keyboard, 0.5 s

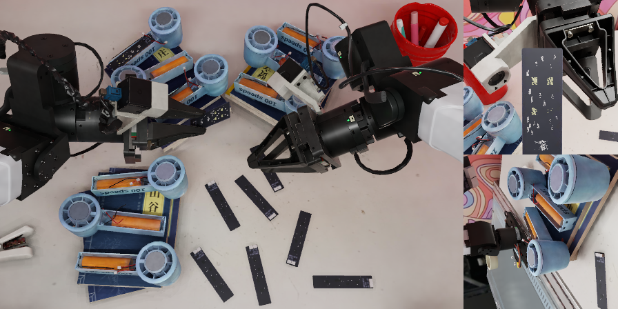R 47 531 250, -86 48 -18, 44 87 23, 38. L -42 494 290, 98 17 8, 3 27 -96, 19. Camera 711, 1 90 44, 100 -1 0

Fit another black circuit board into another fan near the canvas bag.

R> d3 f22 w5 i6 q3 l14 L> a15 f7 w38 k9 q7 j15 x19
